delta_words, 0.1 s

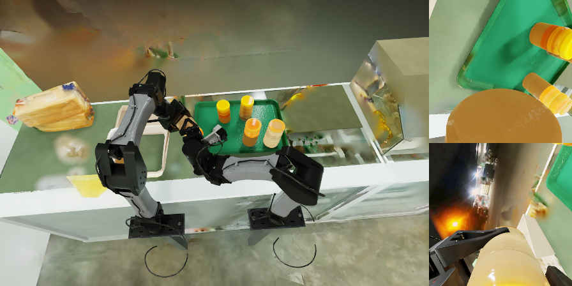R -97 692 468, -23 17 96, 23 97 -12, 82. L -130 714 513, 48 86 19, 67 -50 55, 59. Camera 897, -2 86 50, 100 2 0

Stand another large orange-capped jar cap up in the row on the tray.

R left 6 up 1 near 5 ccw 3 tipleft 1 close 17 L down 1 tipaway 0 close 11
